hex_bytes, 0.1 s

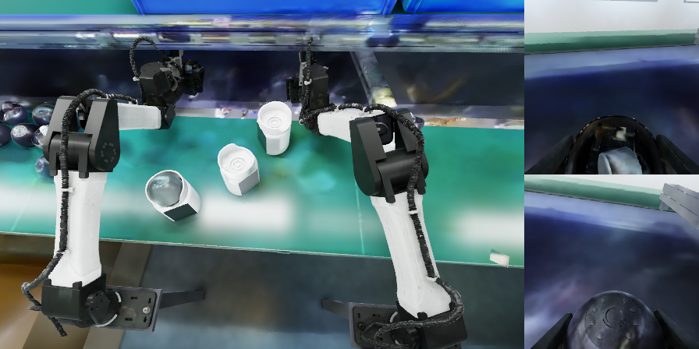R 112 579 606, -6 33 94, 99 -9 9, 72. L -247 559 640, 28 18 94, 96 -2 -29, 75. Camera 601, -3 91 42, 100 3 0

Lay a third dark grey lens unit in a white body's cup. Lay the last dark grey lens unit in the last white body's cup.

7EC7F978D82C812772ABB81282B7A377F84E811A44
